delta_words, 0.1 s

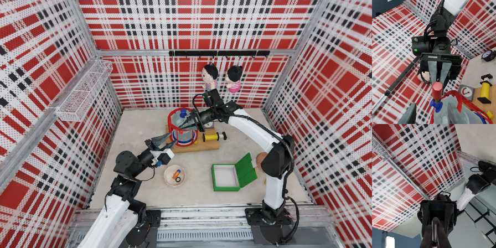R -16 514 428, -90 26 -34, 39 81 -43, 7. L -56 493 355, 76 -18 63, 49 79 -37, 37. Camera 837, 0 75 66, 100 -1 0

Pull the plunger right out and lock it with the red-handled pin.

R close 7 L right 1 down 10 away 6 tipnear 1 ccw 1 close 1
